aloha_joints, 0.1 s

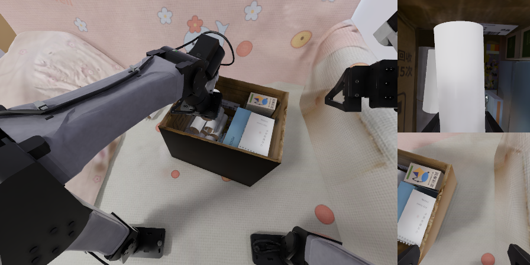R joints -14 76 100 -85 -6 -12, 270 -266 327, 49 0 -87, 0 -100 0, 92. L joints -30 98 83 -50 3 -15, 356 11 157, 33 -24 -91, -29 -95 15, 39. Camera 50 19 565, 49 4 -87, 5 -100 -1
[-0.521, 1.719, 1.447, -0.866, 0.058, -0.266, 0.42, -0.246, 1.318, 1.741, -1.484, -0.109, -0.216, 1.00]

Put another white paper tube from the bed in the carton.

[-0.551, 1.749, 1.308, -0.628, 0.105, -0.257, 0.38, -0.246, 1.318, 1.741, -1.484, -0.109, -0.216, 1.00]
